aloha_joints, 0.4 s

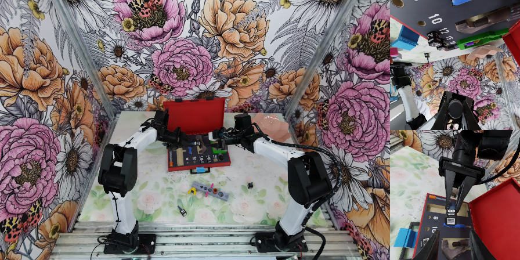R joints 21 103 71 -5 -54 -59, 380 -15 200, 16 92 -35, 89 2 45, 39. L joints -13 113 85 -36 59 -106, 390 62 165, 2 -88 -47, 97 -10 22, 17. Camera -137 54 881, 65 -1 -76, -1 -100 1
[-0.231, 1.969, 1.485, -0.629, 1.025, -1.851, 0.18, 0.370, 1.804, 1.245, -0.082, -0.938, -1.038, 0.43]

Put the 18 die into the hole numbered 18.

[-0.231, 1.970, 1.465, -0.510, 1.143, -1.913, 0.00, 0.372, 1.826, 1.273, -0.078, -0.967, -1.043, 0.43]
